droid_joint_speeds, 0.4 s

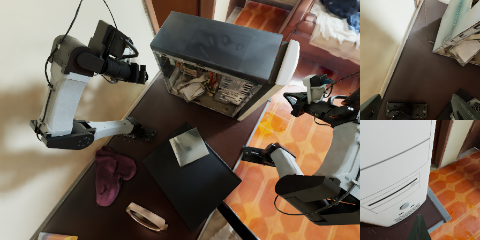R joints -30 54 46 -51 -55 -53, 244 -331 209, 67 56 -49, 64 -77 -1, 0. L joints -26 65 91 -91 -12 -24, 196 292 295, 45 1 -89, 2 -100 0, 92. Camera -79 -2 713, 27 16 -95, 20 -97 -11

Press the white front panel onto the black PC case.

[0.03, 0.16, -0.15, 0.10, -0.18, -0.24, 1.00, 0.00, 0.00, 0.00, 0.00, 0.00, 0.00, 0.00]
